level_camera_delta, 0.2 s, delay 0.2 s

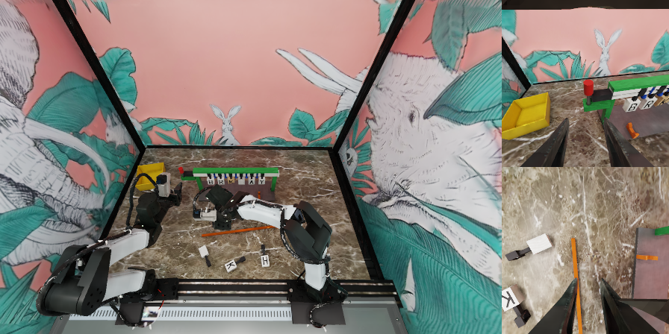R -132 803 354, -42 90 12, -4 -15 99, 33. L -312 720 487, 14 18 97, 99 1 -14, 49. Camera 897, 1 78 63, 100 -1 0

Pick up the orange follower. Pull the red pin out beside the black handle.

R490526488492490491499 L502486504505501499499
